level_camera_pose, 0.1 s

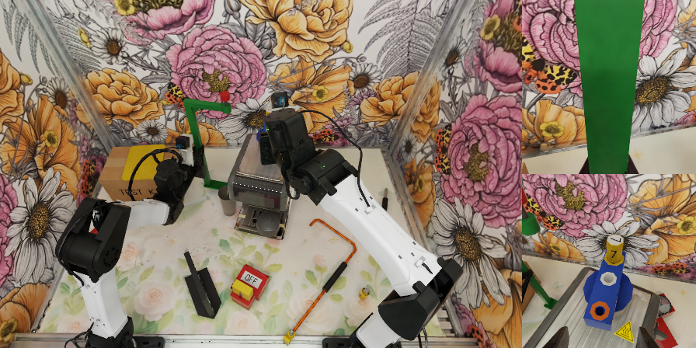R 33 479 513, -15 42 90, 99 0 16, 49. L -203 669 657, 25 1 97, 97 0 -25, 21. Camera 883, 0 77 64, 100 1 0
R508620378485542590599500516049 L449667414525501597597500475021

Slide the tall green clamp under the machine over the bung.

R508620378485542589599500516049 L450670414526501596596500474000
